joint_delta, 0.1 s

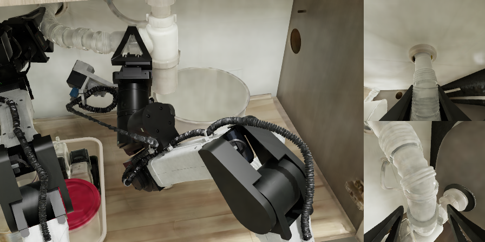R joints 36 122 79 88 34 -115, 487 65 406, 81 -11 58, -58 1 81, 80. L joints 16 149 142 20 42 -109, 695 248 368, 88 -45 17, -7 24 97, 40. Camera -162 88 772, 74 -13 -65, -17 -98 0

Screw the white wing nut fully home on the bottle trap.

R509451498366540524500 L500500500500500500460
